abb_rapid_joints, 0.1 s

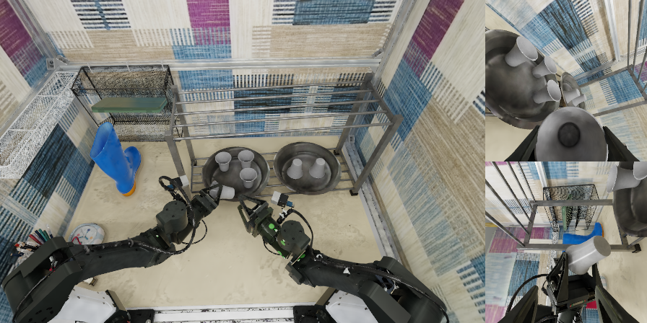R joints 42 69 15 59 -1 90, 269 -63 218, 74 67 6, 4 5 -100, 61. L joints -46 83 33 42 -14 -61, 328 25 200, 84 -52 -14, -16 -50 85, 60. Camera -111 -64 885, 63 0 -78, -2 -100 -1
T_ROB_R: MoveAbsJ [41.7,69.0,14.9,58.5,-0.7,90.3], vmax, fine, tool0;
T_ROB_R: g_MoveTo 61.0;
T_ROB_L: MoveAbsJ [-46.2,83.3,33.4,42.2,-14.1,-60.7], vmax, fine, tool0;
T_ROB_L: g_MoveTo 60.3;

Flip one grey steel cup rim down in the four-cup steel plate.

T_ROB_R: g_MoveTo 60.2;
T_ROB_L: MoveAbsJ [-47.0,81.3,28.1,56.7,-11.7,-69.9], vmax, fine, tool0;
T_ROB_L: g_MoveTo 53.6;
